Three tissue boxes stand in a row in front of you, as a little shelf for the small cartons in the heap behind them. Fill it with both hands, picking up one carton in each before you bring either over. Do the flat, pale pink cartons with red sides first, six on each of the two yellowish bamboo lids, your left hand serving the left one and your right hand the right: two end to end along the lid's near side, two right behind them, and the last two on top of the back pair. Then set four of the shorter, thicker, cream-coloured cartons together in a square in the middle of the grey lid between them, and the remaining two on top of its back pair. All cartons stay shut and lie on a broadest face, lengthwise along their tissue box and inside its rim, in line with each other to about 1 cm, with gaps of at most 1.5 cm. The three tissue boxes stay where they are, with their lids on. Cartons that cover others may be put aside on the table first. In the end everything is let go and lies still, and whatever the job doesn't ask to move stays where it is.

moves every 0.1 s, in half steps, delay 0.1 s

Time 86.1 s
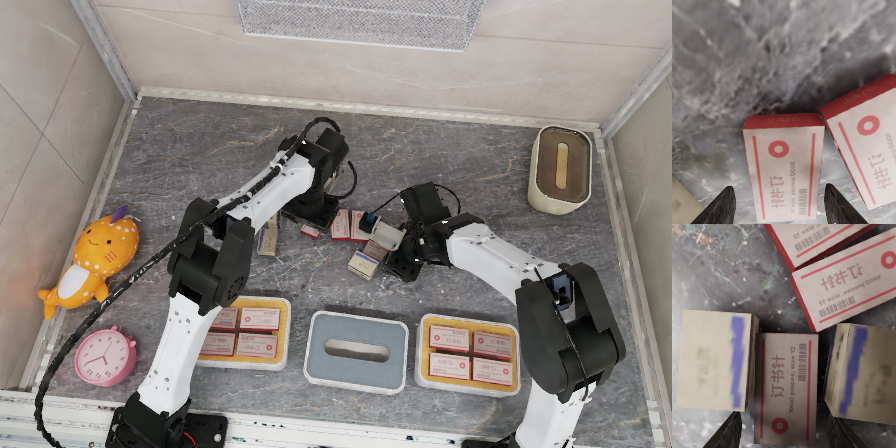C563 R534727343466592520549499587056 L494727362499600501591502458057

R505508491498502498465 L498502500500500500465
R504506496498500498465 L498502500500500500465
R502502498500500500483 L498502500500500500482
R502502498500500500484 L498502498500500500485
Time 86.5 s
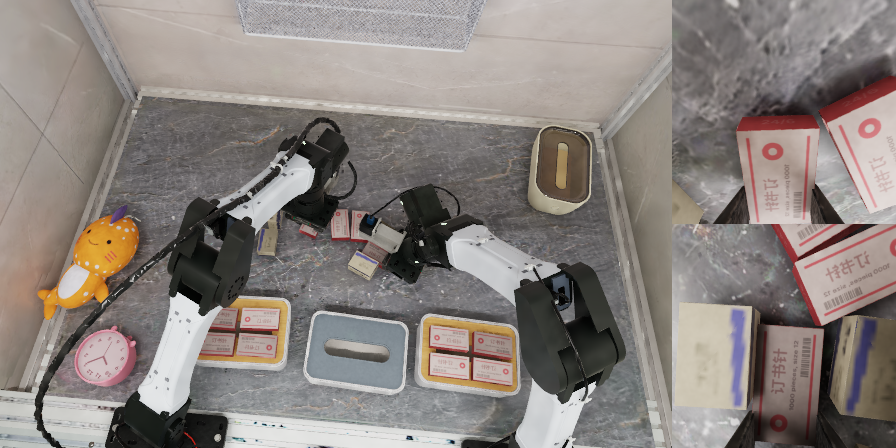C563 R535728342467592519549500587037 L494728362499600502591502458038

R502502498500500500484 L498502498500500500485
R502502498500500500484 L498502498500500500485
R506488485494500497490 L493484491494500503490
R513474472487500495490 L488466481492500503490
R515428470488494497490 L491426487496510500490
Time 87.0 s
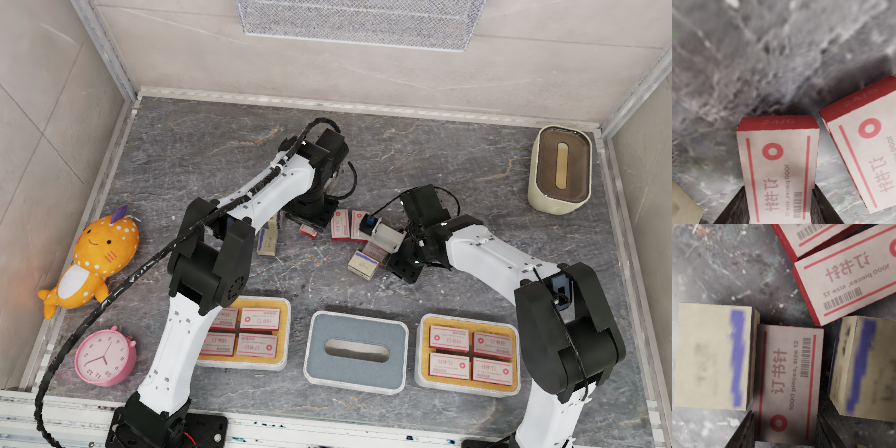C563 R535728342467592519549500587037 L494727361498600500591502458038

R519384468490488497490 L496390498502520498490
R550360455496474500490 L482368478506556495490
R576350442507458505490 L460364446507588493490
R612380416507446507490 L431386403502616498490
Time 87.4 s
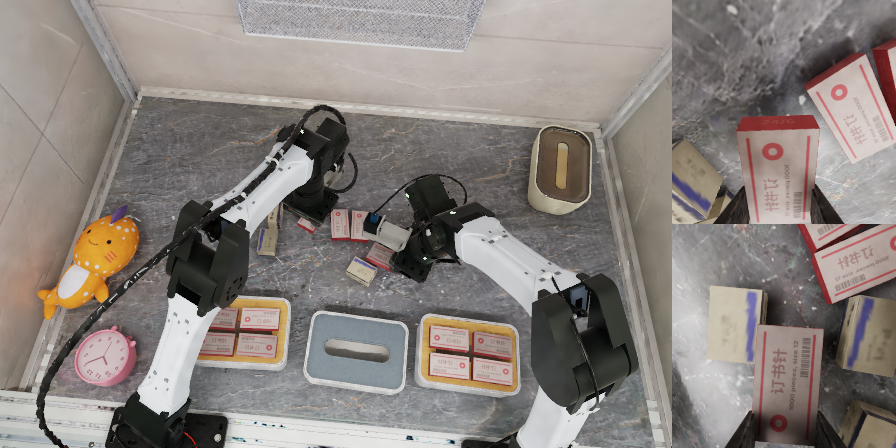C563 R541714336468594512543502590037 L492717358498600500581502441038

R626418394503440508490 L424402389502630496490
R607450392501442506490 L418426392503636494490
R584460405501446506490 L419446396505638493490
R542464439503458508490 L433454415507616491490
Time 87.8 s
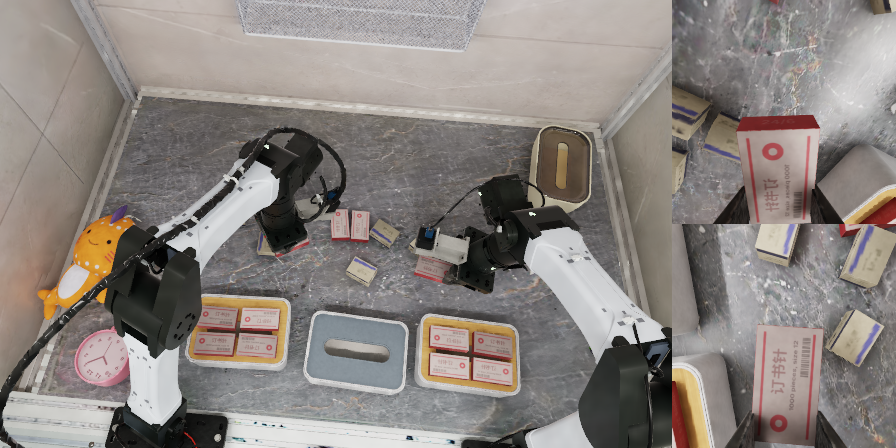C563 R562705324466594507524501597037 L477707338496600497530498405038

R512470463505470510490 L449452433509596489490
R494476477503480510490 L475460468511562489490
R492478485503488508490 L491470489507538491490
R493478487503492508490 L502478502505520491490
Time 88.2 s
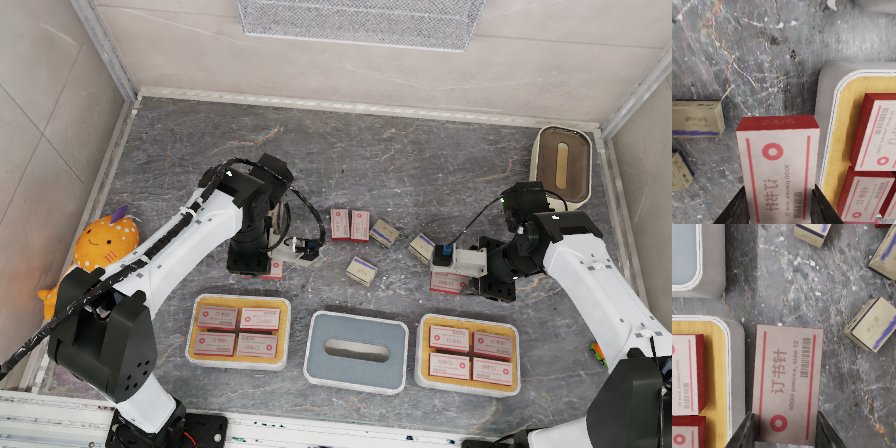C563 R564703320465594504513501599037 L470703329498600499493499400038

R493478489503494508490 L504482502505510491490
R495480492503496508490 L502482502503504492490
R496486496 L502482500503502494490
R500492500 L504482500503500494490
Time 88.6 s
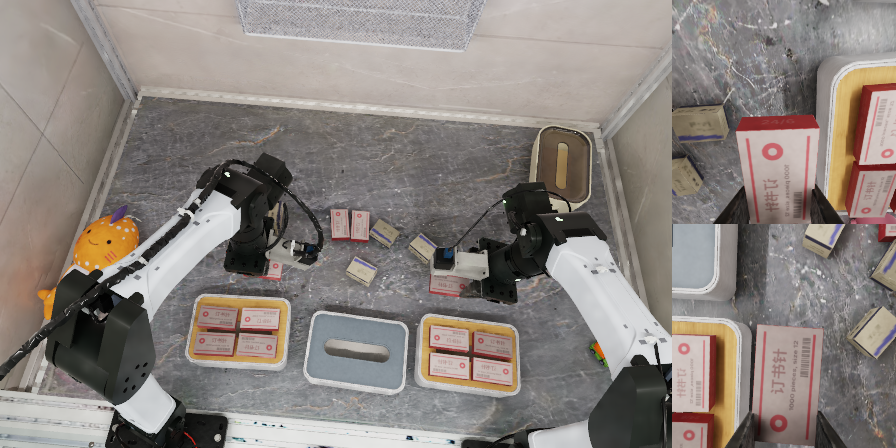C563 R563701319462592503510500599037 L470703330498600500489500401038

R500496502 L506482497503500494490
R502496504 L504486498
R500496504 L504492500
R500498504
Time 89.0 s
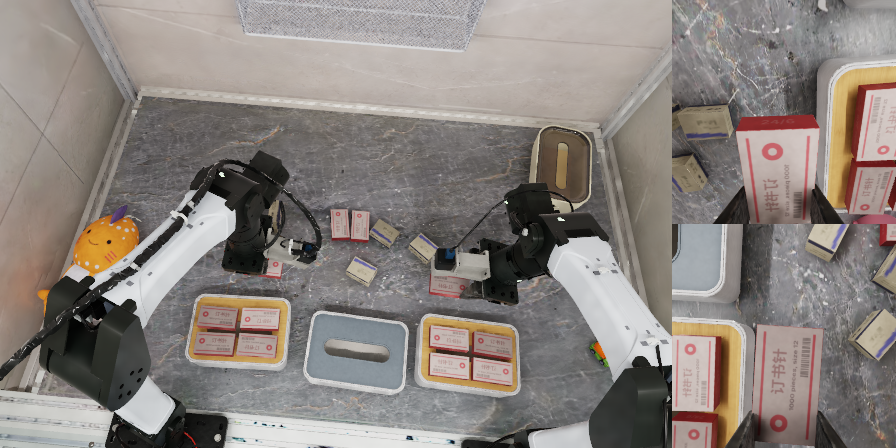C563 R563701318461592503510501599037 L471701329501600502488502401038

R501498506
R500498504
R500498504
R500498504
R500498504
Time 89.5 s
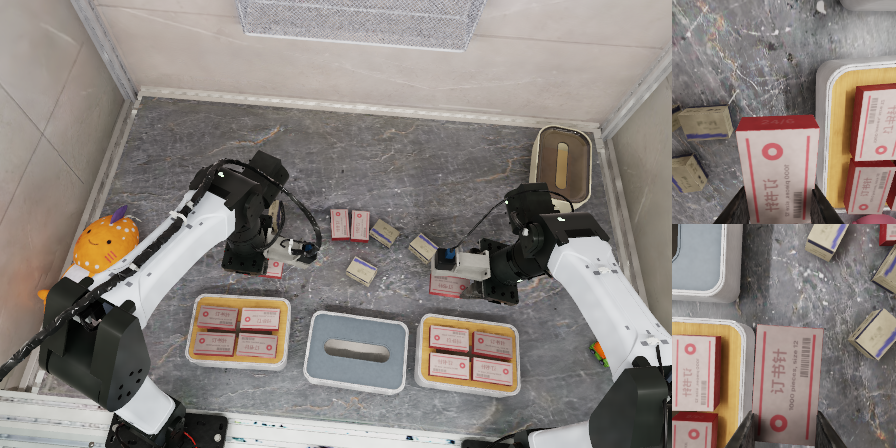C563 R563701319461592503510501599037 L471700329501600502488502401038

R500498504
hold
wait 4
R502498482 L498498480
R502496462500502500490 L496494462502500498490
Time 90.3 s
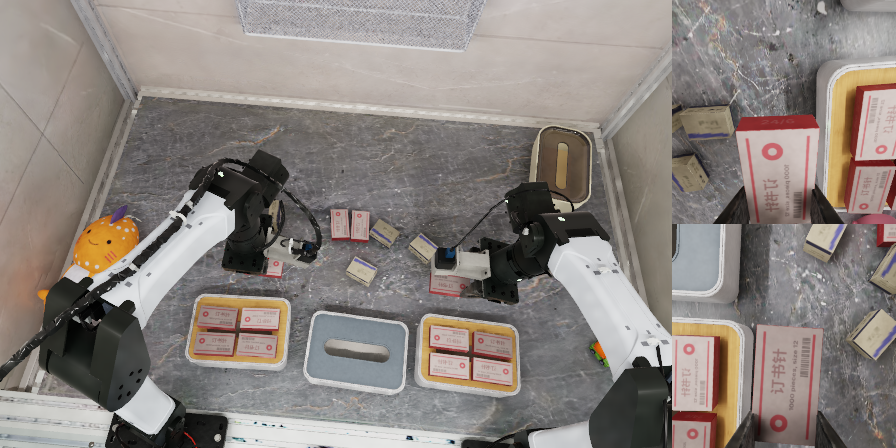C563 R563700319461592504510500599037 L471700329501600502488502401038

R502498427500504500490 L492494428502496498490
R502504401496506500490 L490492405500494498490
R500520401492506501490 L496502406500494500490
R499530414492506501490 L497516416498492500490
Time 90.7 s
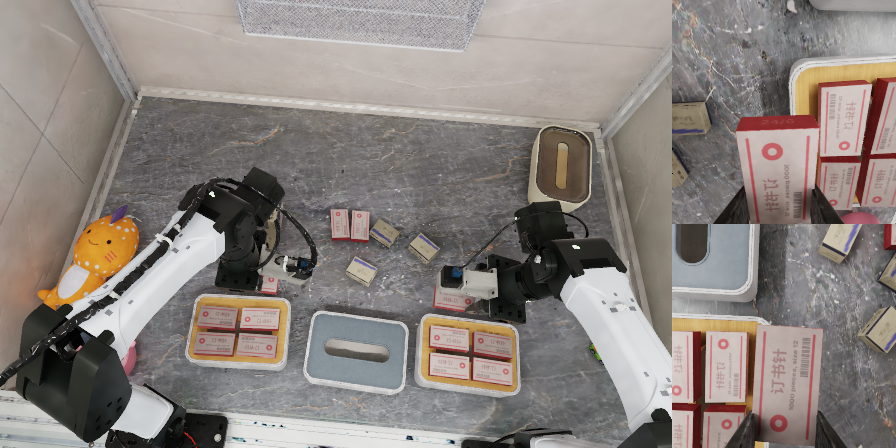C563 R564698308461591510513495599037 L469698318502600503490503401038

R499546432488504499490 L495534434496492502490
R497552448490504499490 L497542452498492502490
R495552470492502499490 L501540476502494500490
R496550482 L505538489506496497490
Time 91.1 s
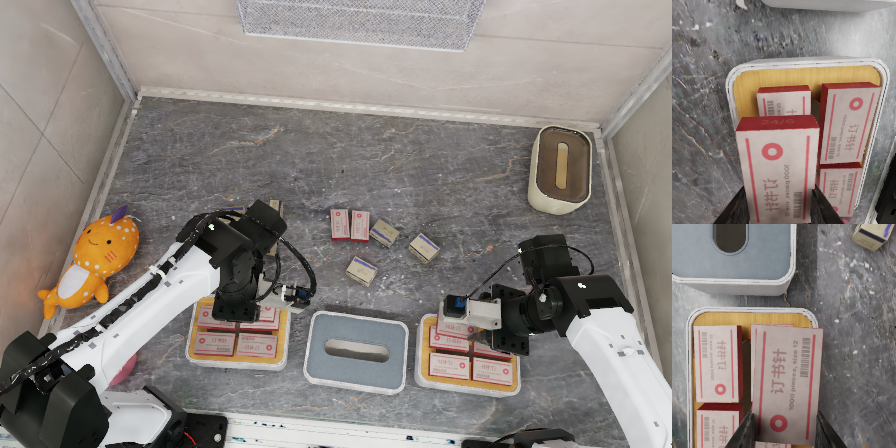C563 R564703299461592508515498599037 L468704308500600499493499400038

R497542492 L506530499506498497490
R497534494 L506522501506498497490
R497528494 L506514503506500497490
R497526492 L504514500
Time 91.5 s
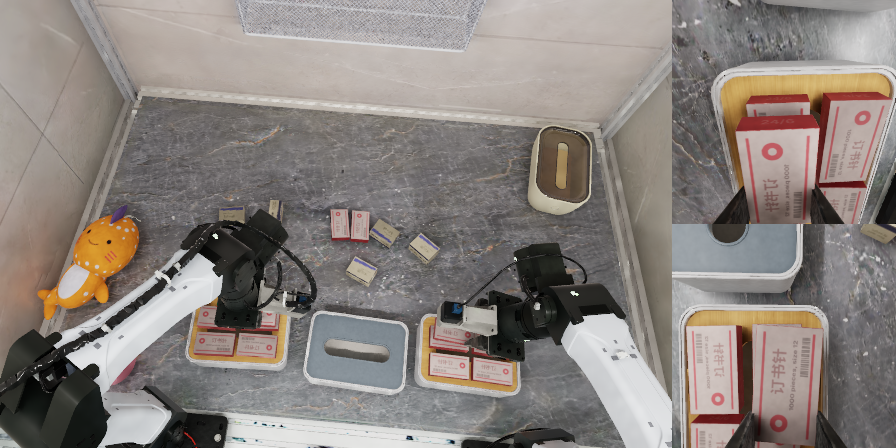C563 R564706299461592509515497599037 L469707309501600500494500400038

R497524488494500499490 L502512496
R499522488492498499490 L499510494
R499520486492498499490 L499508494
R499520486492498499490 L499508494
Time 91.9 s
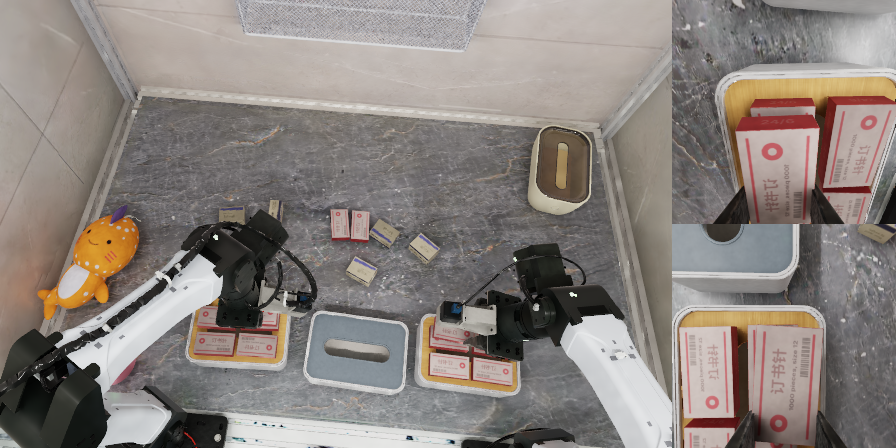C563 R564707299461591509516497599037 L469708309501600500494501400038

R499520486492498499490 L500504496
R499518488492498499490
R497512492494498499514 L500500502502500500514
R498506496498500500509 L500500500502500500510
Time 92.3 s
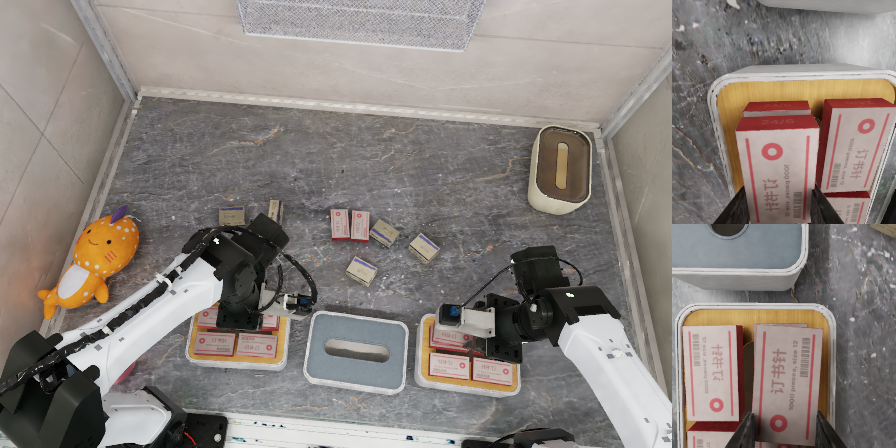C563 R564709298461592506515500599039 L469708308501600501494501400039

R500502498500500500507 L498502500500500500507
hold
hold
hold
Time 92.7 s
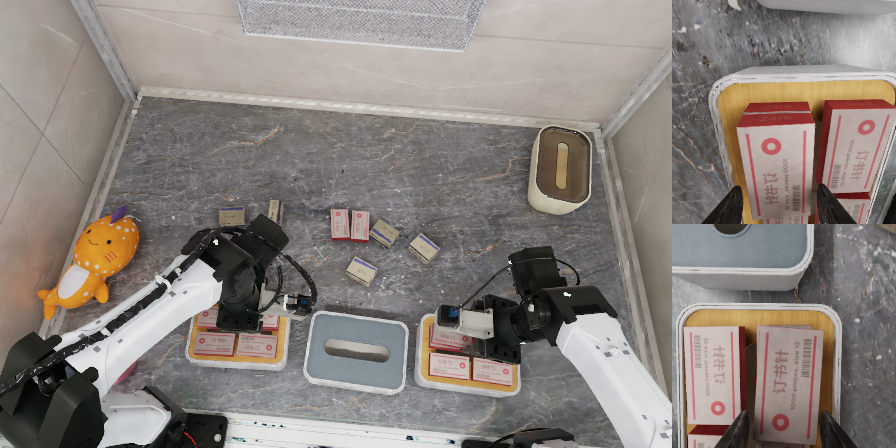C563 R563709298461592506515500599046 L469708308502600501494501400048

R508476497 L496476498
R514454495498500498500 L495450494500502498500
R523432524499508490500 L514428519504502498500
R534416557502516482500 L533414547506500495500
R535450603499530472527 L561452582504496498540
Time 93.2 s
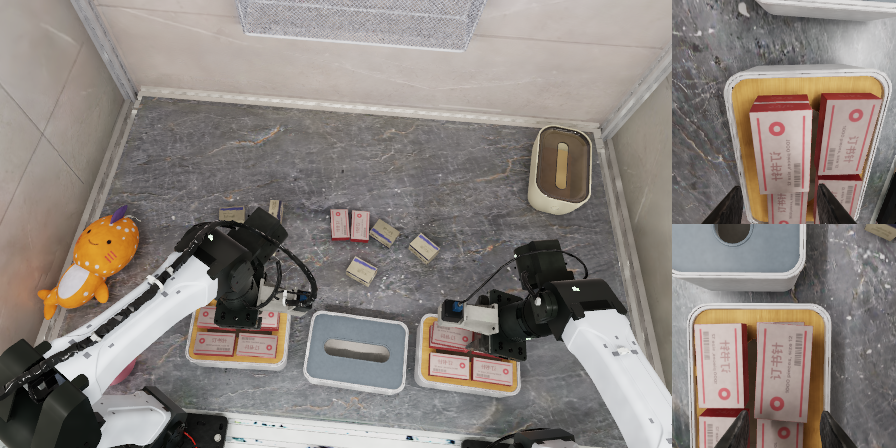C563 R565700302463593508516498599046 L471699312504600505494506400047

R534490631490542467527 L573500605498494500540
R529524646482550464513 L585538618494492503528
R524530654484552461500 L592546629500490500508
R521526661488552463500 L599540634506490495500
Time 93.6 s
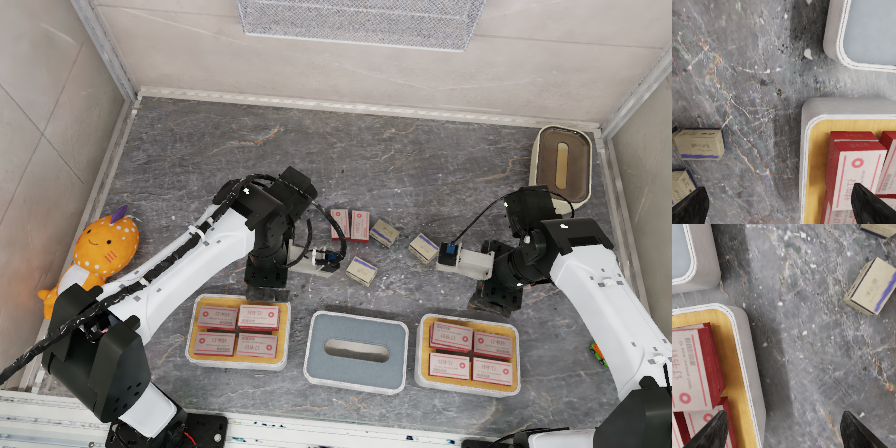C563 R568702324480598505536502593073 L484702329503600503496503400093

R521522661488552465500 L597538635506490495500
R521518641491544471500 L592542629504490498500
R521518618491536475500 L587548622500490500500
R518510560492524483500 L576544607500492502500
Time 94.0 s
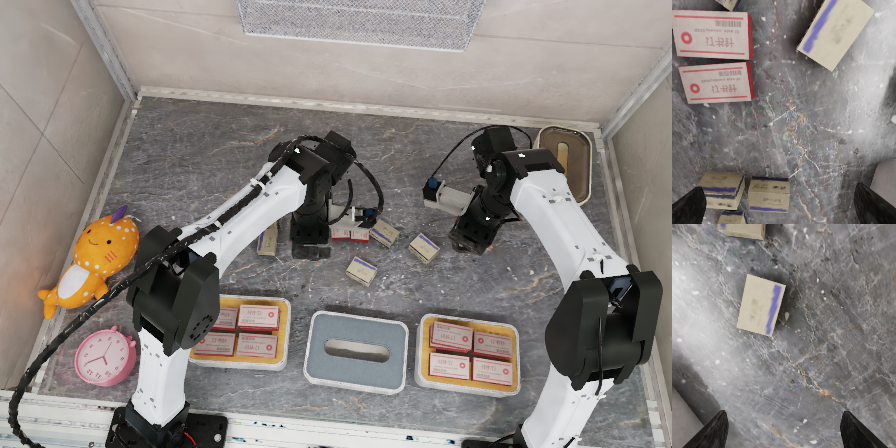C563 R569706351494600506555498583073 L501708352506600508500508400093

R514502519493514489500 L568538595500494500500
R513500489491508491500 L538524552
R509498491493504493500 L510516515494496505500
R508496497497502494500 L488514485491498507500
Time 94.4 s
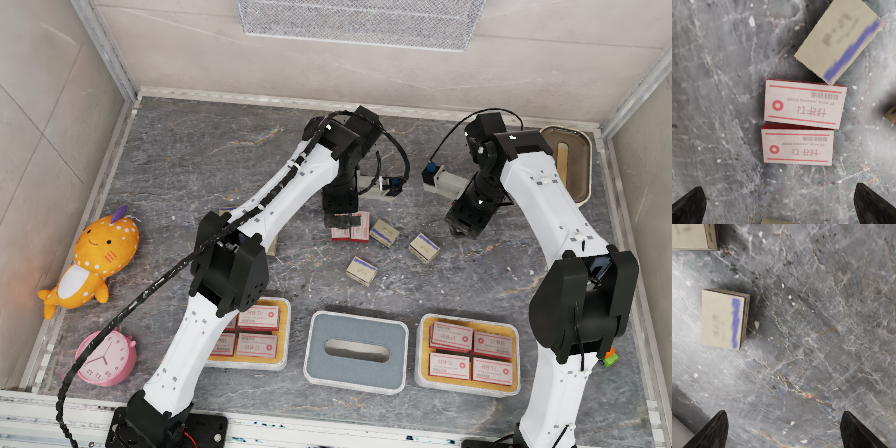C563 R570707353497600503560499580073 L510712365508599511503511401093

R506496501 L493510489492498505500
L498510496
L498510496
R500504500 L500510500
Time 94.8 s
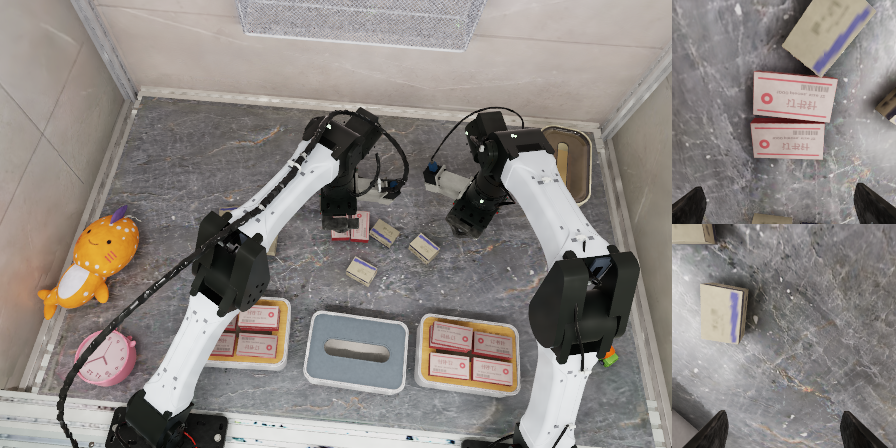C563 R571706354499600504560498580073 L509712364506599509503509400093

R500506500 L500510500
R498504500 L500510502
L500506502
hold
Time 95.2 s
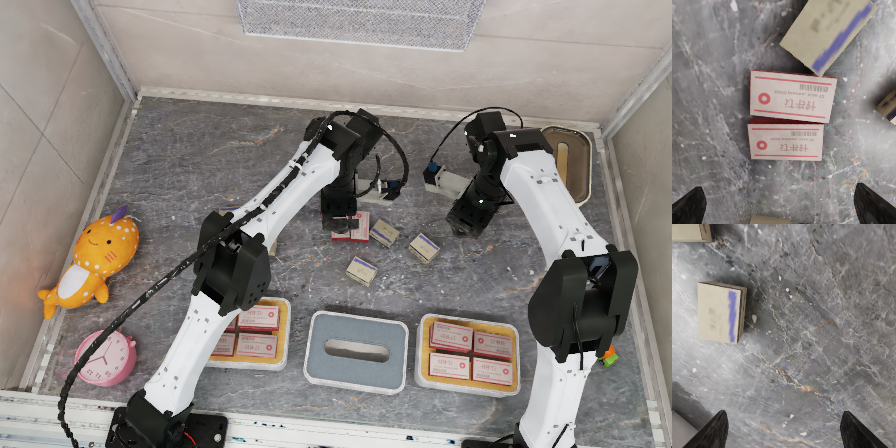C563 R571706354499600503560498580073 L509713364505600508503507400093

hold
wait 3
L502508502
L504518504498502500500
L504536504498502502500
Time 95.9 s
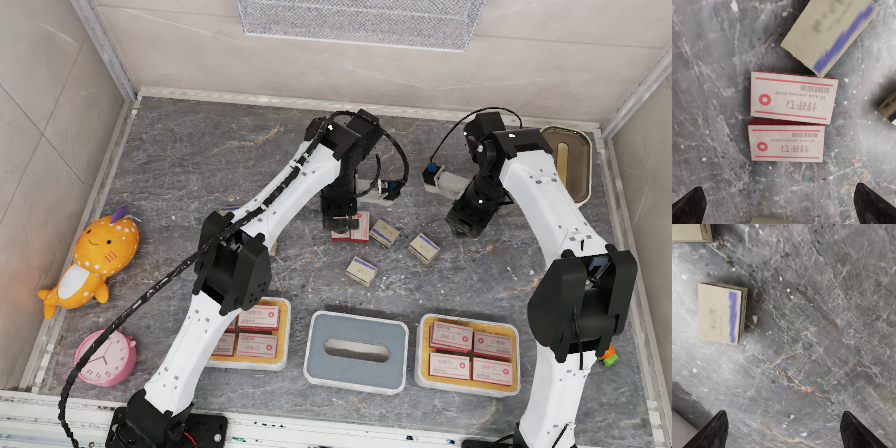C563 R571706354499600503560498580073 L510713364505600508503508400093

L504552504496500502500
L502560502494500505500
L500564502492500505500
L498560498493500507500
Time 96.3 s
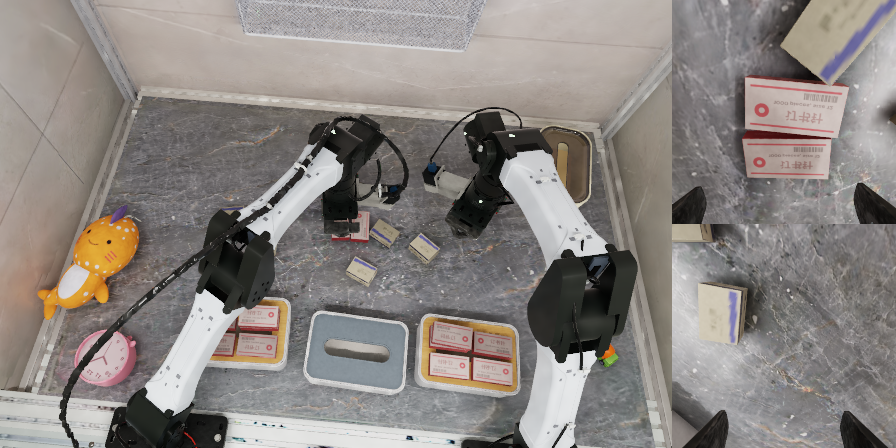C563 R571706354499600503560498580073 L510721364503600505503505400093

L498548496492500505500
L500528498
L500516502
L500510502
